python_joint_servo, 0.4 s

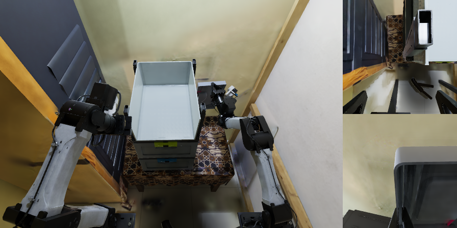R joints 11 151 101 65 -4 88, 676 -181 408, 94 25 23, 24 2 -97, 6. L joints -15 78 98 -84 -8 -14, 277 267 558, 45 2 -89, 1 -100 -2, 95. Camera -94 55 1103, 62 1 -78, 0 -100 -1
right.servo_j([0.186, 2.644, 1.755, 1.126, -0.075, 1.539])
right.gripper.move(0.006)
left.servo_j([-0.269, 1.361, 1.703, -1.463, -0.135, -0.244])
left.gripper.move(0.095)

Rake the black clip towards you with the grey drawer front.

right.servo_j([0.177, 2.712, 1.812, 1.119, -0.081, 1.542])
right.gripper.move(0.000)
